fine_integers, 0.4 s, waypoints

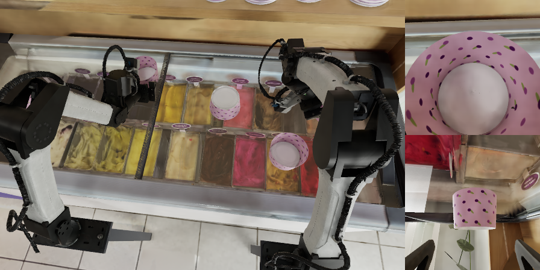R 449 -370 95, 12 -66 -74, 99 17 1, 94. L 517 226 34, 85 -4 -52, -4 -100 0, 89. Camera 28 -88 730, 40 9 -91, 11 -99 -5
44944,-36956,9458,16215,19121,-6151,9400,51734,22553,3435,27214,-613,15249,8932

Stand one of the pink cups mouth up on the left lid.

44937,-36938,9470,16240,19134,-6122,9400,51624,23108,3865,27153,-54,15738,9398
